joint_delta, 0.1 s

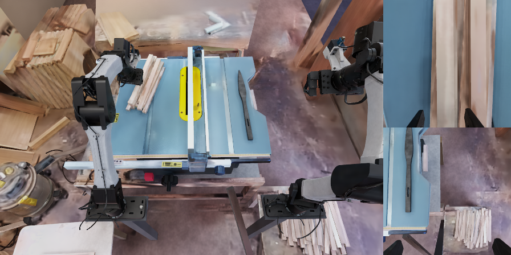R joints -13 76 97 -83 -5 -12, 278 -356 308, 48 -1 -88, 0 -100 1, 95. L joints 0 131 110 -44 5 10, 544 292 71, 42 -9 -90, -20 -98 0, 43. Camera -180 39 834, 53 1 -85, -1 -100 -1

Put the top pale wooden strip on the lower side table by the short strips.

L500503473527501500498
